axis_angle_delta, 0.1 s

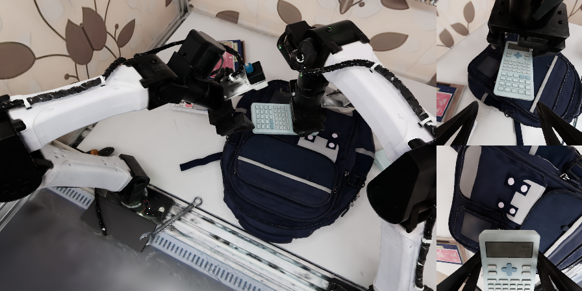R 312 -8 154, 15 -6 -99, -89 -44 -11, 78. L 254 118 188, 46 -59 -66, -82 -57 -6, 92. Camera -122 2 706, 44 22 -87, 43 -90 0

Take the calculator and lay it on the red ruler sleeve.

right rotation: 0.53 -0.78 -0.34 0.1; gripper: 6.4
left position: -0.4 -1.1 0.5; rotation: -0.23 -0.46 -0.86 9.0; gripper: 9.3
